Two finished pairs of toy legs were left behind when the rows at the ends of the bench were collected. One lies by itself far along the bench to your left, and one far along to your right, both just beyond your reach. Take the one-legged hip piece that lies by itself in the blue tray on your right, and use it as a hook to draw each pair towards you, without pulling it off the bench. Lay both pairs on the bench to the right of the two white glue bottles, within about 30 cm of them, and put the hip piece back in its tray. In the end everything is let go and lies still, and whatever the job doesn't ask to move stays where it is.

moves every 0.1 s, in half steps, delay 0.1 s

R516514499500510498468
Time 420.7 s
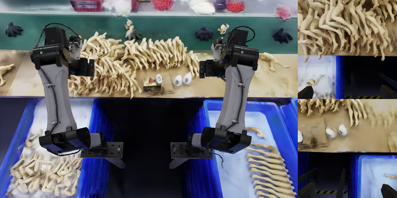C563 R568646358501589545600499500092 L430644360499588548600502499092

R530528498500522496468
R568564496499548490483
R600582492503572484500
R625596488507592478500
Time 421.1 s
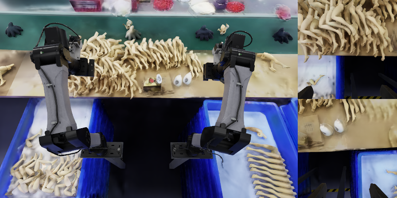C563 R572655357506591540599499489060 L430644360499588548600502499092

R640596493512600471500
R646598493518604467500
R648596488522606463500
R647594479525606458500
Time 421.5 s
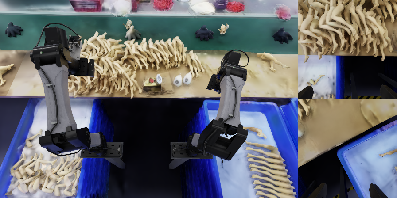C563 R589676352530591528584488447060 L430644360499588548600502499092

R647594473527606456500
R644600463527606454500
R639600453529606452500
R633598443533604448500
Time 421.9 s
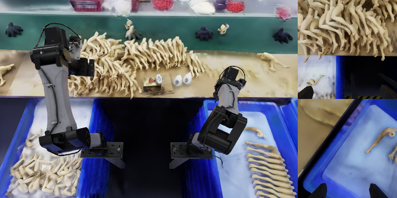C563 R608697346553584510547481414060 L430644360499588548600502499092

R628594438534604444500
R618594436534598442500
R610594437534594440500
R585570450528574444500
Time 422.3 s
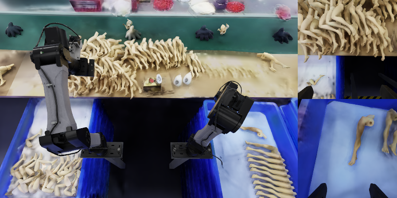C563 R623719335566574487498484401060 L430644360499588548600502499092

R566544462525558450500
R545506479518538461500
R531488484512524471500
R519484485505516480500
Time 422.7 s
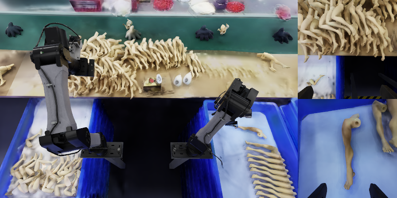C563 R631729331573564477472497404060 L430644360499588548600502499092

R511488483499512486500
R507492480495510490500
R503496480493510492500
R501498482494508494500
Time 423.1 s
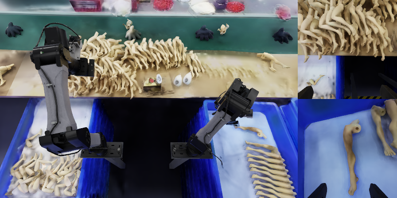C563 R633728331576561476469501405060 L430644360499588548600502499092

R499500486494506496500
R499500490
R500502494
R498502496
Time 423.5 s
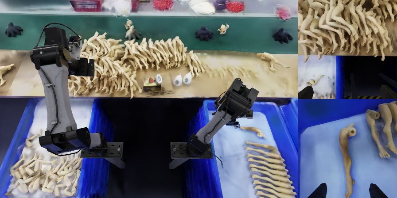C563 R634727329576558473466500406060 L430644360499588548600502499092

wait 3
R502512498
R506522498
R514544495
R522556497
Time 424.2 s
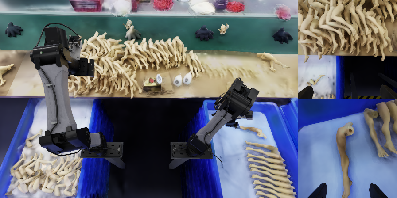C563 R634730327575559471465498406060 L430644360499588548600502499092

R526560500
R529556508506496498500
R527538518510494495500
R526524526510492495500
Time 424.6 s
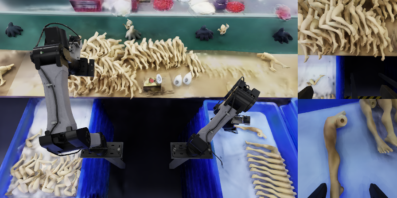C563 R635741323574559466462495408060 L430644360499588548600502499092

R526506532512492495500
R524498533512492495500
R520496531510492497500
R516498529508492499500
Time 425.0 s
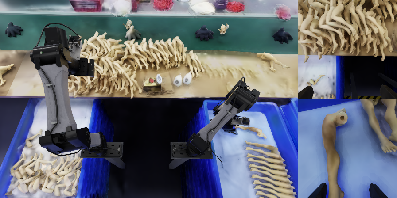C563 R636743323575558467462497408060 L430644360499588548600502499092

R514500527506492500500
R514500527506492502500
R512500523506494502500
R505502514504496502500
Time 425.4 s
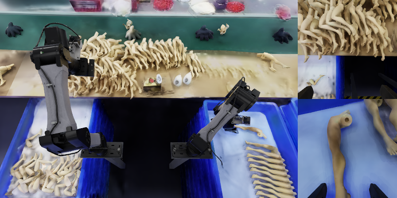C563 R638742325576558469463499407060 L430644360499588548600502499092

R500502506
hold
hold
hold
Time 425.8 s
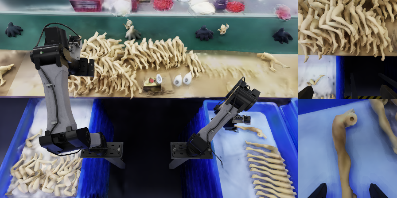C563 R638742326576559471465500406060 L430644360499588548600502499092

hold
R500500500500500500460
R500500500500500500460
R500500500500500500460
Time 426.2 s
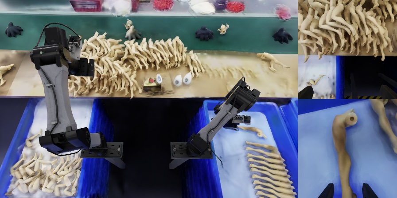C563 R638742326576559471465500406031 L430644360499588548600502499092

R500500500500500500479
R500500500500500500480
R500500500500500500480
R500500500500500500480
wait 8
R500488500
R498476502
R496444504
R494412506
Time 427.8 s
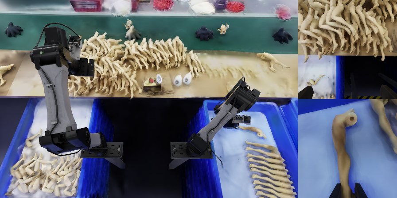C563 R638742326575559471465499406020 L430644360499588548600502499092

R499376514
R495362518
R492356527
R492348533
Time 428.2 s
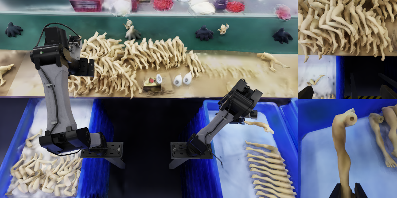C563 R640725330577558474466503406020 L430644360499588548600502499092

R501352544504504500490
R509360550514508495490
R528386568534510492490
R544406591552512491490
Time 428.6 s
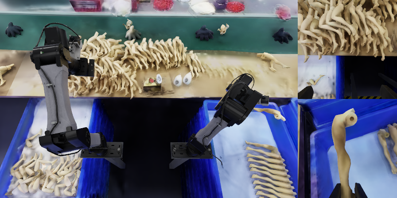C563 R644703341578558478466511406020 L430644360499588548600502499092

R559420614569510490490
R570438630580510491490
R573456636582506495490
R581456641588506496490
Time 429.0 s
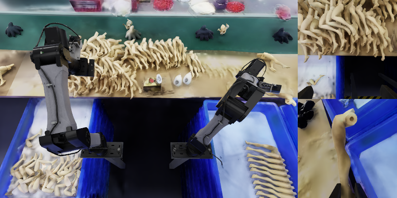C563 R655689359582557494464542417020 L430644360499588548600502499092

R585440645594504492490
R594424646600504490490
R595416642603504487490
R595410644605502487490
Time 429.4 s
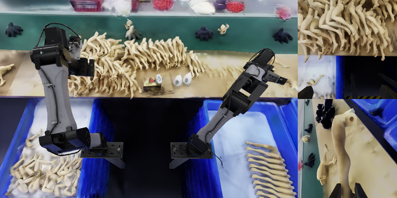C563 R668683381584553515465573441020 L430644360499588548600502499092

R589416645608500489490
R583422645610496489490
R573450640608492495490
R565474632606488499490
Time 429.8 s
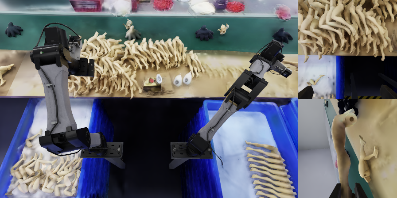C563 R683675403586536535469593482020 L430644360499588548600502499092

R547490603588488504490
R531494576572488505490
R515476543550490503490
R508452524538492496490
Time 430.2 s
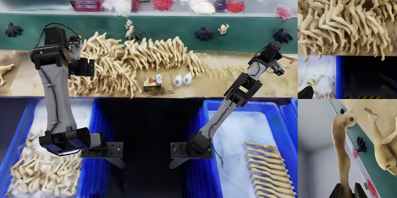C563 R690682417584525548464592513020 L430644360499588548600502499092

R507440514528496492490
R507442510523496490490
R507448508520496493490
R505452508518496493490
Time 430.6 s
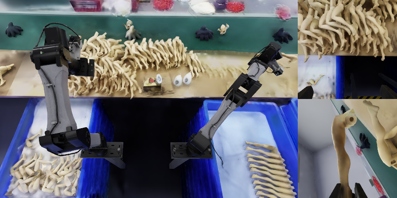C563 R690681419583522551464591520020 L430644360499588548600502499092

R504458504514498493490
R502468504510498495490
R500480502506500498490
R500486502
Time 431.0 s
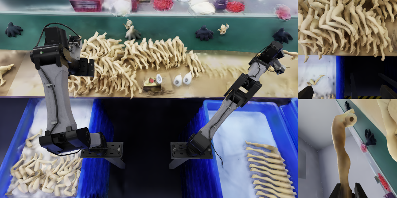C563 R691677420583517553465590525020 L430644360499588548600502499092

R500492500
hold
R498504500
R498504500
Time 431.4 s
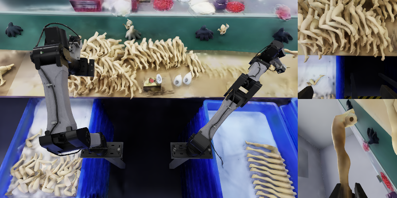C563 R691675420583516553466590526020 L430644360499588548600502499092

R498504498
R498504498
R498504500
R498504500
R498504500
R498504500
R498504500
R502506504496486502490
R507508508496472502490
R508512507496448504490
R510514505496430502490
R502524500496422502490
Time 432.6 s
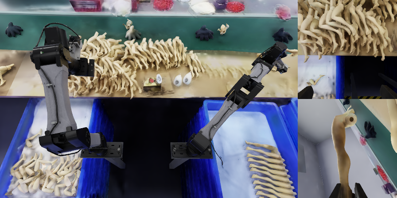C563 R692675420575516564461589523020 L430644360499588548600502499092

R488544501496418502490
R473582512492434505490
R465606522490452507490
R468618526491468509490
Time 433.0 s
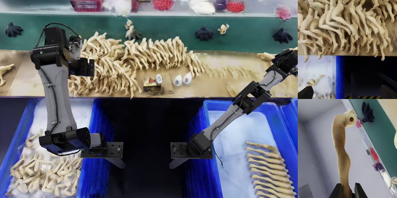C563 R696675416553515583457589512020 L430644360499588548600502499092

R471614524492478507490
R481602517494486504490
R485586513496490500490
R481564509496490498490
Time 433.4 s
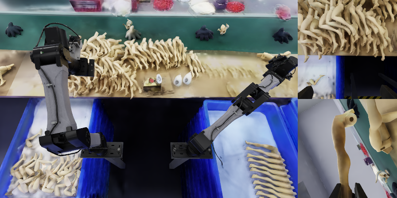C563 R693687418545519587451587506020 L430644360499588548600502499092

R474548506498490496490
R454538497498484496490
R435516490500478494490
R416482479502470494490
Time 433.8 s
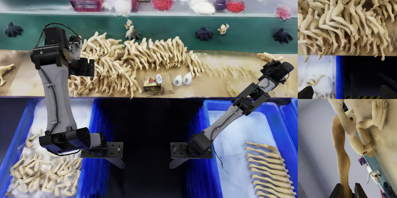C563 R690697417542521588450587503020 L430644360499588548600502499092

R404480472500466496490
R401484462502462496490
R401486458502462496490
R403488454502464496490
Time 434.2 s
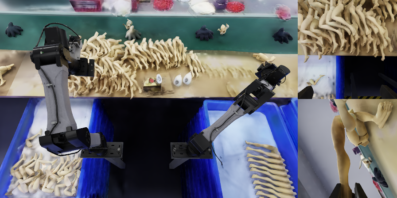C563 R677696413530521593450587496020 L430644360499588548600502499092

R403488452502464496490
R401488454502470496490
R397488459504474496490
R395488461504480496490
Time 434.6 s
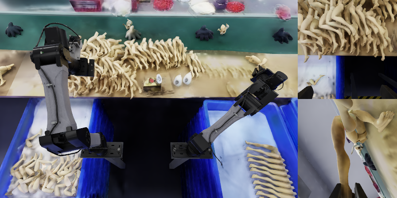C563 R664696405518521596451587490020 L430644360499588548600502499092

R398488465504486496490
R400486466502490496490
R398486469502492496490
R400486474502492496490
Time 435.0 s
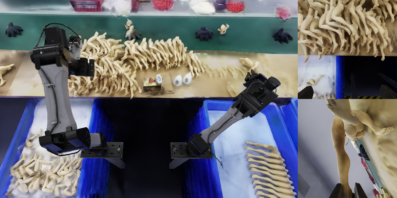C563 R651697397515521597452587489020 L430644360499588548600502499092

R404486478504494496490
R427488485504496496490
R447486489
R470486496
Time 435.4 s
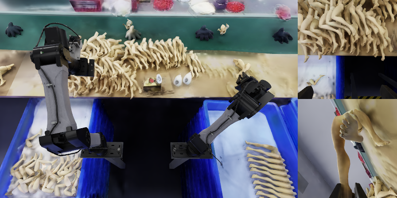C563 R638697393512521597452587487020 L430644360499588548600502499092

R482484499
R486484501
R486484501
R486484501
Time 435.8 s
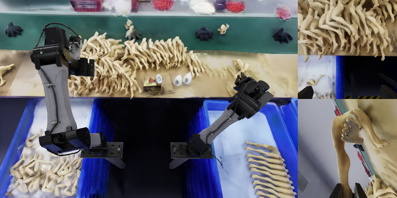C563 R637697393511520597453587487020 L430644360499588548600502499092

R486484501
R490484503
R496488502
R502494500
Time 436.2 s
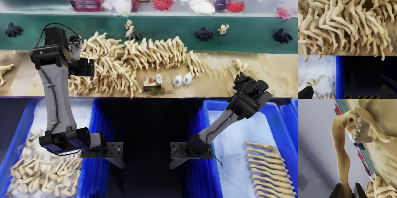C563 R635696393511520597453587487020 L430644360499588548600502499092

R502498498
hold
hold
R504496500
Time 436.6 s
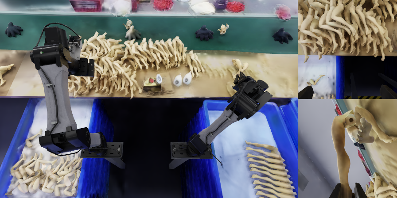C563 R634695393511520597453587488020 L430644360499588548600502499092

R504496500
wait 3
R504484502 L504498506500500494460
R508470501 L509498513499500490460
R510434505 L524494529498502476473
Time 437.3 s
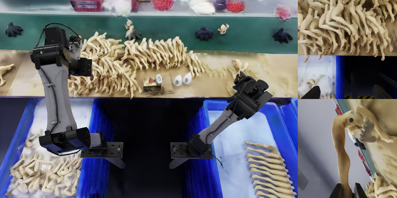C563 R634694393511519598454588488020 L430644360499588548600502499063

R514410507498498500490 L537484542500502464493
R487400515501488492490 L552472557501502450500
R453408519505476486490 L562470560498500438500
R395444525506460476490 L568470560496500430500
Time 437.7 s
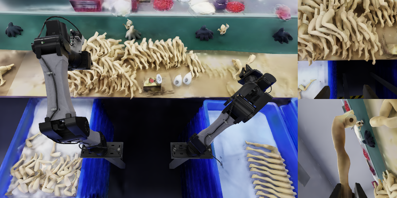C563 R635678394512514598458591492020 L434644369512588547599488497047

R348468532510444467490 L572470559491500424500
R314482530515436459490 L574466557491502422500
R305480523521432453490 L574462557489504423500
R309470514529432448490 L574458553489504421500
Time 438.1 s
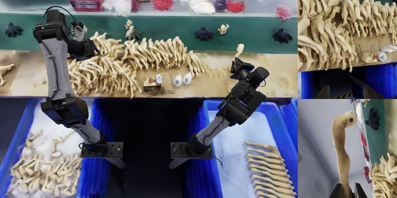C563 R614671399491509599474596489020 L442642381538581544591458497047

R312458510536434444490 L572456554487504421500
R312458502540434443490 L567454550485506419500
R311464496543436445490 L565452552485508419500
R313470490545436449490 L563450548485510419500
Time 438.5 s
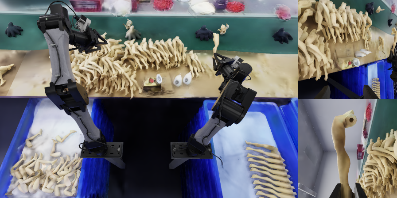C563 R585665402461500592499600500020 L450639393564566541572431498047

R315474486547438451490 L561450544483512419500
R316476480549438453490 L554448535483512425500
R318480476551440455490 L548450529484514431500
R320482472555442458490 L539456516486512445500
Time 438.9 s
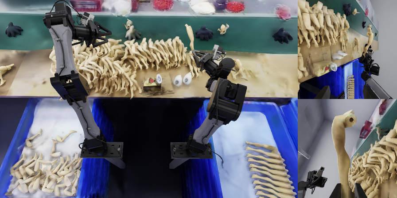C563 R555660402433493574517595525020 L456636403582544535547412501047

R324484469558444462490 L532460506489512455500
R328484469560444466490 L524466494492510468500
R332488473562446470490 L518470495496508476500
R338498474561448476490 L513478491495506482500
